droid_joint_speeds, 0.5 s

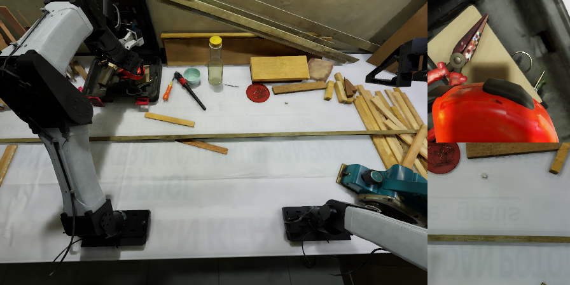R joints -13 76 96 -81 -6 -13, 281 -356 322, 48 -1 -88, 1 -100 1, 95. L joints 1 145 140 -68 0 30, 556 322 100, 29 0 -96, -46 -88 -14, 69. Camera 63 10 539, 36 -1 -93, -2 -100 0

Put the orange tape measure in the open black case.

[0.00, 0.00, 0.00, 0.00, 0.00, 0.00, 0.00, 0.00, 0.03, -0.15, 0.18, 0.00, 0.00, 0.41]
